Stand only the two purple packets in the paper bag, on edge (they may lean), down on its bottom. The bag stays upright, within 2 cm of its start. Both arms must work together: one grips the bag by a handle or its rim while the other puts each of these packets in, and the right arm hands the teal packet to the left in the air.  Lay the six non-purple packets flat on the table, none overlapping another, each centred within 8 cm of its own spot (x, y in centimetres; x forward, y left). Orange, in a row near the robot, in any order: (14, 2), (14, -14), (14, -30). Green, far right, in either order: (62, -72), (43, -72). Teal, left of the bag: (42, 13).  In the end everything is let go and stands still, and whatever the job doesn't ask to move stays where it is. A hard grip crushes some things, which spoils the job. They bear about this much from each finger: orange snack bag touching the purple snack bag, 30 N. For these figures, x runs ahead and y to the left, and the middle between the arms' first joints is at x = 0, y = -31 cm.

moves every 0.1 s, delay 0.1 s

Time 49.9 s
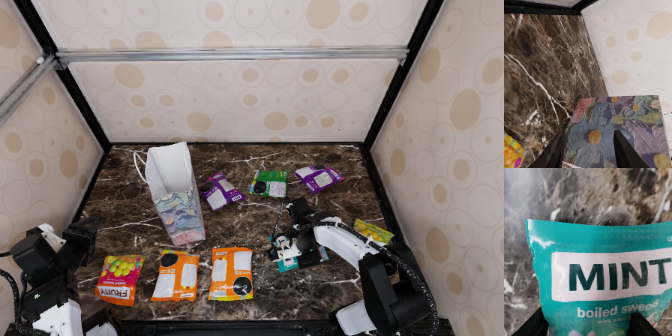C549 R539716342497599510474489596070 L392671345497541591533415540044

hold
R501502499
R501489499 L515500498501505499500
R501476499 L530500496502510498500
R501463500 L543502493502514496500
R500465502 L532507494500510495500
R500458504503500501500 L532510493499510493500
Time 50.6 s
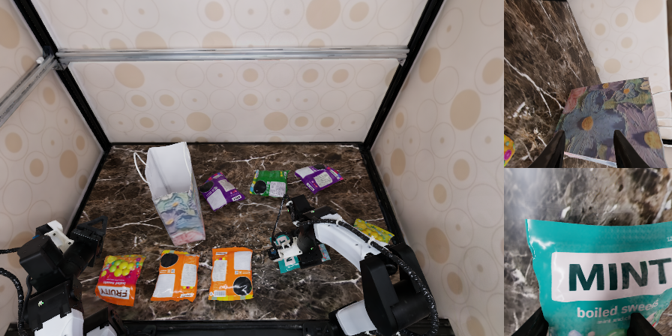C549 R539712341498600507474493596070 L401668344507537593539413532044

R500455501503500501500 L534510493499511493500
R500450501 L541509491500513493500
R489450498504498502500 L543508490500514493506
R480453494503495503500 L541508490500512492506
R474459491502493503500 L535507492500510493500
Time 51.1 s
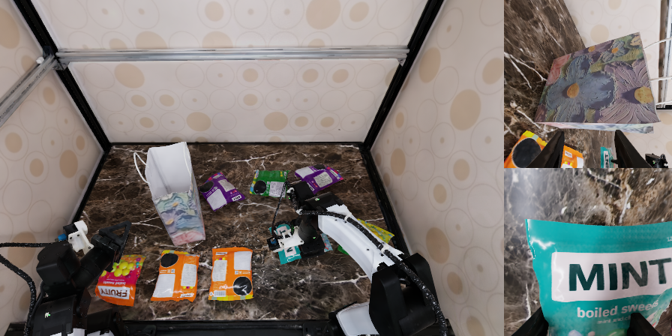C549 R538699343498600508472491596070 L418670341530533590539410520048

R469462490502493504500 L532506493501509492500
R466465490502493505500 L530502495502508492500
R463468490501493505500 L530500496503508492500
R461470491501493505500 L532497496504508492500
R460470492501494506500 L531496497504507491500
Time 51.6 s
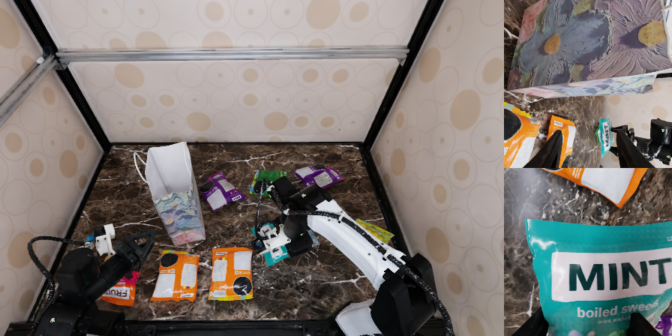C549 R525688339494599508459490591070 L435673336552530580535407512050

R460470492502494506500 L531495497504507490500
R460470492502495506500 L530493497504506489506
R459471491502496506500 L532492497504506488506
R459472492502496506500 L533492497504507488500
R472478494502499505500 L534493497503507488500
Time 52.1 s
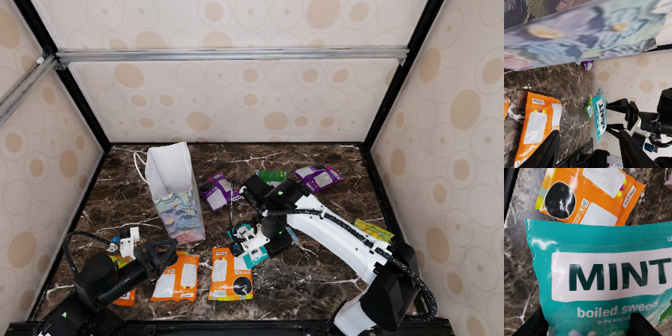C549 R509680335490599507449489586070 L451674330570522568528404503055

R485483497502501504500 L535491496503506487500
R496487499502502504500 L534488495503506486500
R497487501503502504500 L523485499504503488500
R496487502503502504500 L517483502504501488500
R496487502503502504500 L515483501504500488500
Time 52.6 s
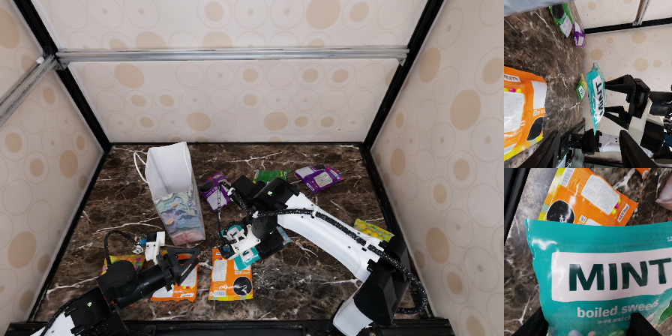C549 R504679334489599506448489585070 L465675326581516557519402501055

R496488502503501504500 L516488498502502490500
R497491501503500503500 L514491497501502491500
R499493499502500502500 L511489500502500492500
R499494499 L509490500502500492500
R500495500 L507492500501500493500
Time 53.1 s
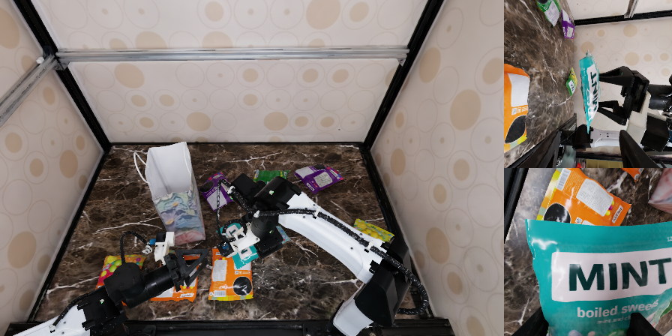C549 R503676334487599508450487585070 L472674324585510552512401499055

R500498501 L506493501501500494500
L506493500501500494500
L506494499501500494500
L504495500500499495500
L501494502500498496500
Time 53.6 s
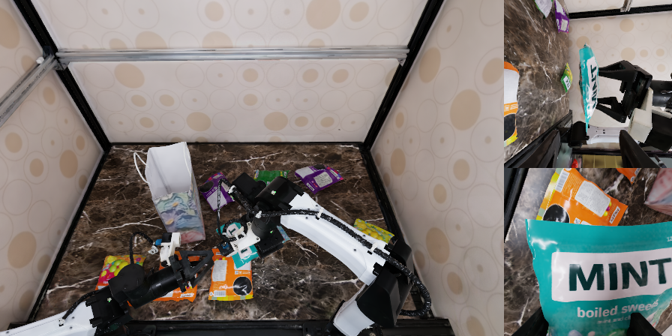C549 R503675334486599509450485585070 L475673323587507549509400498055

L499494503501497496500
L498495504501497497500
L498496503500498497500
L498498503
L498499503
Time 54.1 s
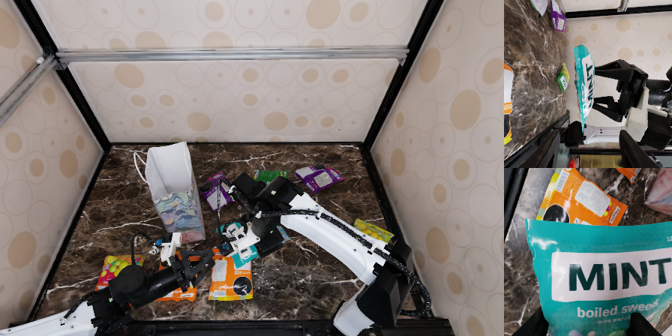C549 R503675334486599509450485585070 L476672323587504549506400498055

L498500502
L499501502
hold
hold
hold
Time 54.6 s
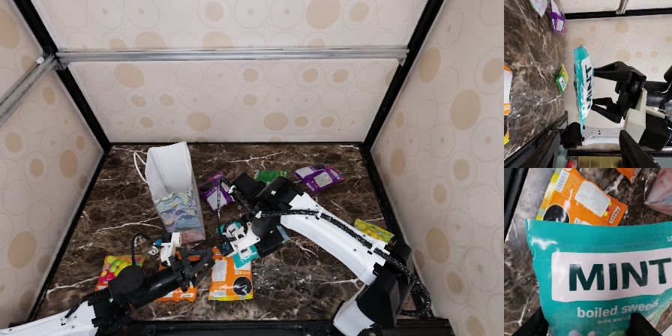C549 R503675334486599509450485585070 L476672323587504550505400498055

hold
L505506509501505497500
L511512518501510494500
L520510519501510494500
L526491508504510492500
L528466499509509487500
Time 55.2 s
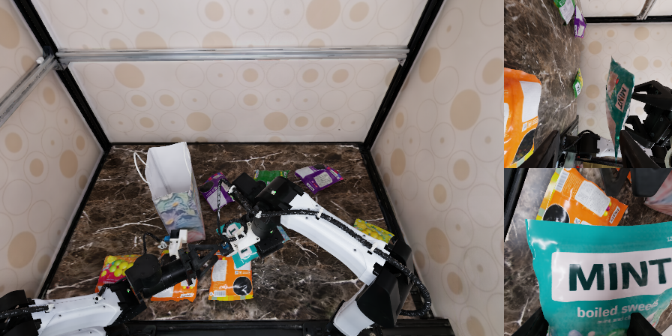C549 R503675334486599509450485585070 L477686331586514549512401507055

L526456501511507486500
L523468504508504490500
L519478503505503494500
L517482503504503495500
L515484504503502496500
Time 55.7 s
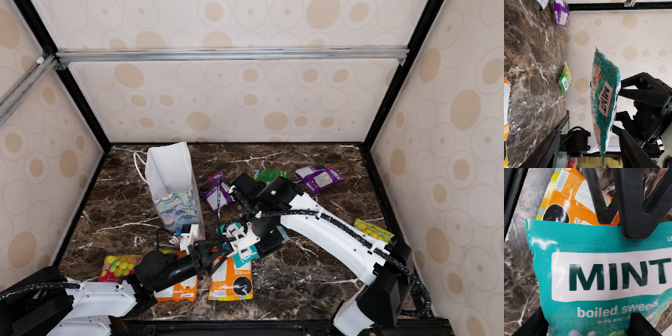C549 R503675334486599509450485585070 L485679332590503544503400500055

L514487505502501497500
L514488504502501497500
L511489503502501497494
L509489503502501498494
L508489502502501498488
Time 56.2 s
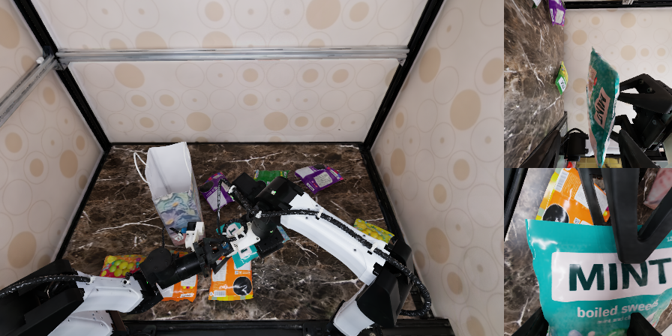C549 R503675334486599509450485585070 L488678333590502544502400500052

L508489502502501498488
L507490501502501498488
L506492501502501498488
L506492501502501498488
L506492501502501498488
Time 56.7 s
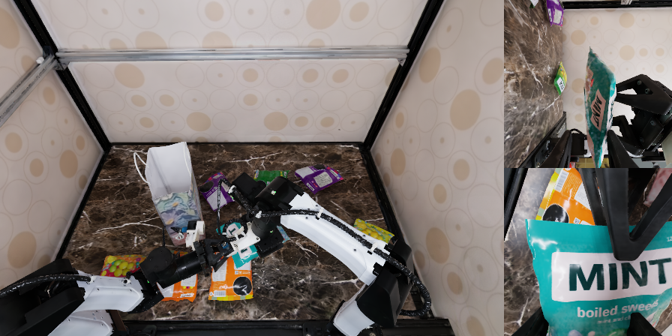C549 R503675334486599509450485585070 L488678334590501544502400499030

L505492500501501499488
L503495500501500499488
L502498500500500500490
L500500500500500500492
L500500500500500501493
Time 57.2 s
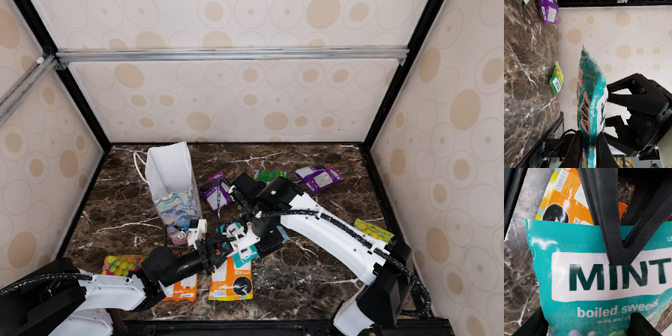C549 R503675334486599509450485585070 L490675334590499543500400498010

L500501500500500501494
L500501500500500501495
L500501500500500501495
L500501500500500501495
R498500502 L500501500500500501504
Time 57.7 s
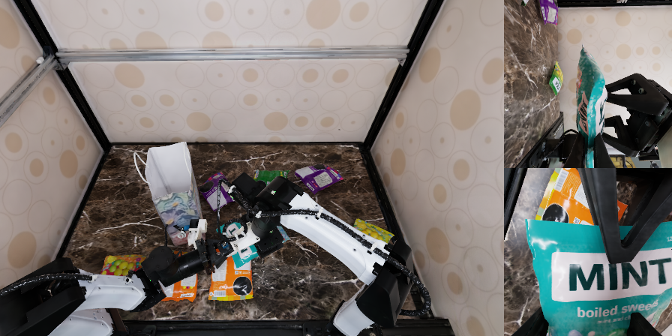C549 R503675334486599509450485585070 L490675334590499543500400498006

R497499505
R495498507500500501524
R494497508500500501524
R495496506500500501515 L500497499
R498497504 L500492499502501497500
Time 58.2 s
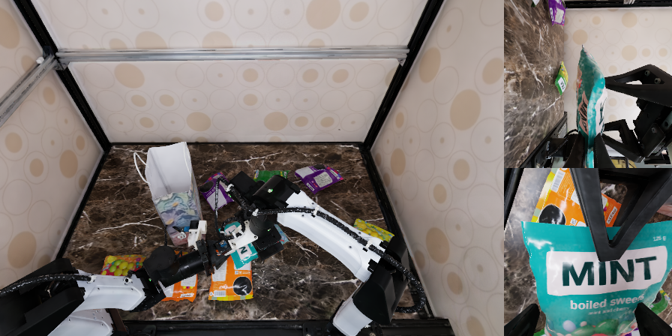C549 R502676336486599509450485585092 L490678334590503543503400501006

R501483501 L500490499503501496500
R503468499 L500490499503500496500
R505456497 L500491500502500497500
R508468494 L500493500502500497500
R508485501495505498500 L500496500
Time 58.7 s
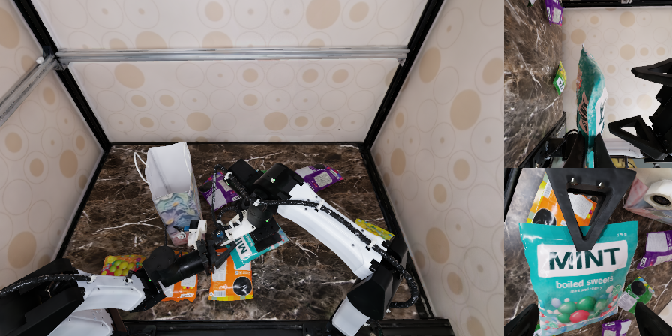C549 R499665338482597513451480585093 L490677334590501543502400499006

R505498511494512499500 L500496500
R497507524494518503500
R491512530495523506500 L500503500
R486515534496525508500 L500504500
R482515538497526510500 L500504500
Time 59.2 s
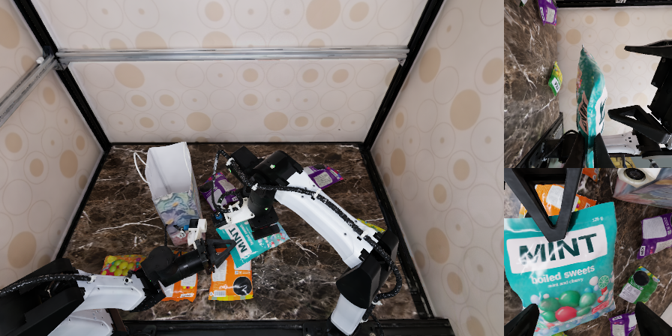C549 R500666346483598512465483592093 L490675334590498543499400497006

R480515540498526512500 L500504500
R478513543499526513500
R475513547500527514500 L500497498
R475516548499527514500 L500493498
R476517546498527514500 L500494498
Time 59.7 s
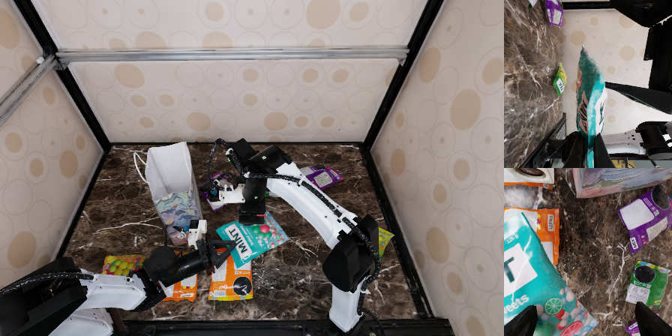C549 R495673359479597513497486599093 L489678335589502545502400500006

R474515552501528515500 L502491495502503497500
R471515560503529516500 L504488492503505496500
R469515568506530517500 L507484489505507495500
R469513571509528517500 L502468486508505494500
R473512574512526515500 L495452484512502494500
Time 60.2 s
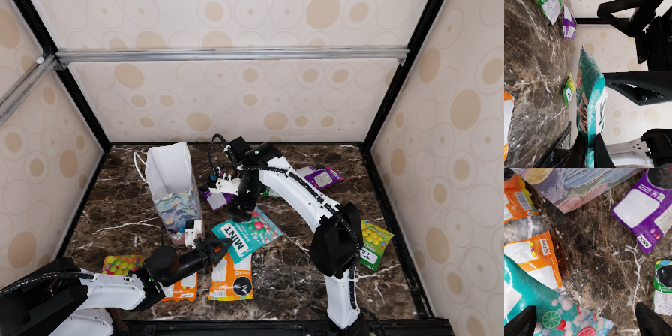C549 R489681365472596505525502597094 L487682338585508551506400505006

R482511573512525511500 L488438485515498493500
R488505545506517508500 L483462501509491498500
R487499532504515508500 L480496519499484508500
R487498529502515509500 L480515529493480515500
R487502531501516510500 L475509530493477515500
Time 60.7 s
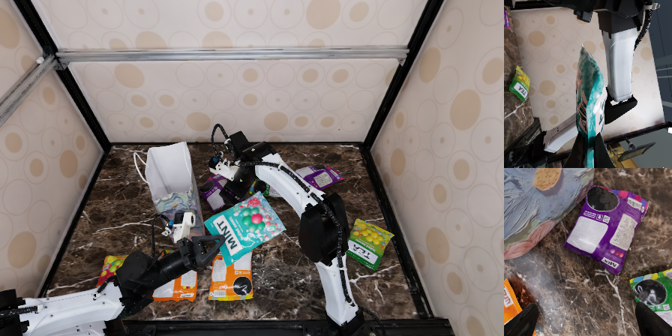C549 R484687385467592521549498587094 L484653327589479541486403481006

R489504525500513508500 L478508529494479513500
R491506525499513508500 L476507533493478512500
R489503527499514509500 L474511537491477514500
R487502531500516511500 L470507539491476513500
R489501524500512510500 L475509534492479512500
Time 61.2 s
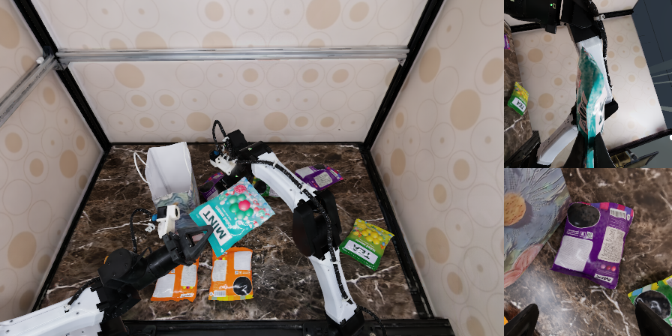C549 R481691393465590525562503579094 L477642329583476550488404474006

R489503524499512510500 L474508535491480511500
R488503526499513511500 L473511538490480512500
R486504531499515512500 L468505540490479511500
R489503524499512510500 L474508533490482510500
R492498516500508508500 L474508531489483509500
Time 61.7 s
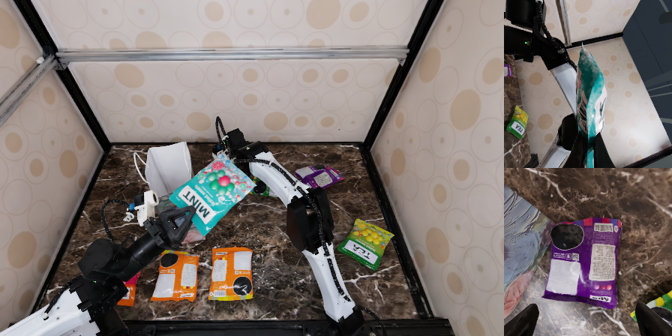C549 R478695401462588528573510568094 L468631336575473561492405469006

R494493509501504506500 L472510534487483509500
R494490508502502506500 L465507539487481508500
R495490507502501505500 L471511533487484507500
R495491507502501505500 L470512532485484505500
R496492506502501504500 L468514533483485504500
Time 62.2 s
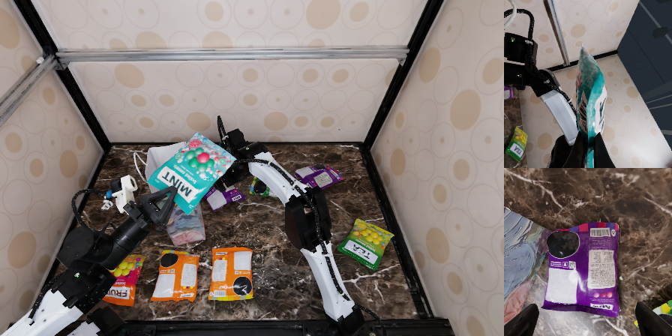C549 R477696403461587528576513564094 L459622342567472569496406466006

R497495504 L460510538482482503500
R498497502 L467514534483484502500
R499498501 L466517532481485500500
L463520534479485498500
L454519539478482497500
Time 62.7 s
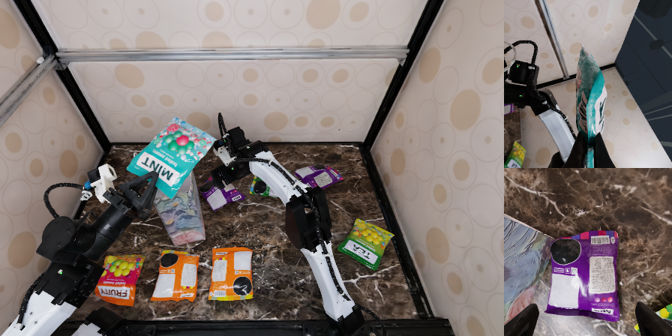C549 R476694404458586530576515564094 L448615347559472575498406466006

L463521533479485497500
L462524531478485495500
L457525531477485493500
L448523535477482491500
L457524530479484492500
